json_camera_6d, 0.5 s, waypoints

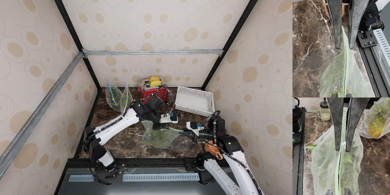R 204 198 644, -89 3 45, 25 -80 55, 13. L 128 176 653, 70 58 41, -25 75 -61, 8. Camera 886, 0 -64 -77
{"right": {"position": [0.204, 0.198, 0.644], "rotation": [-0.373, -0.604, -0.704, 0.245, -0.796, 0.553], "gripper": 0.013}, "left": {"position": [0.128, 0.176, 0.653], "rotation": [0.664, -0.327, -0.672, -0.254, 0.747, -0.614], "gripper": 0.008}}

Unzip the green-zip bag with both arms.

{"right": {"position": [0.204, 0.198, 0.644], "rotation": [-0.373, -0.604, -0.704, 0.245, -0.796, 0.553], "gripper": 0.000}, "left": {"position": [0.159, 0.180, 0.644], "rotation": [0.645, -0.336, -0.686, -0.260, 0.748, -0.611], "gripper": 0.007}}
